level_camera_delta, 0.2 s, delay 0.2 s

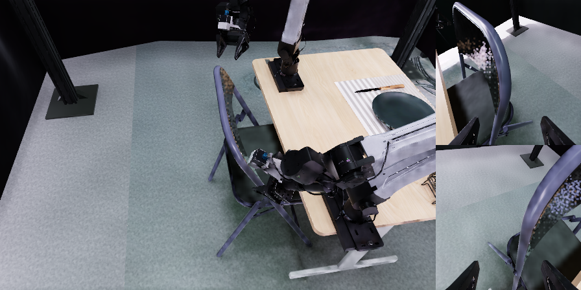R 113 664 439, -63 64 44, 38 -24 89, 69. L 35 634 952, -32 47 -82, -87 20 45, 69. Camera 761, 0 77 64, 100 0 0

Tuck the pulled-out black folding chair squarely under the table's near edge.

R495464515501507513501 L502485503505500506501
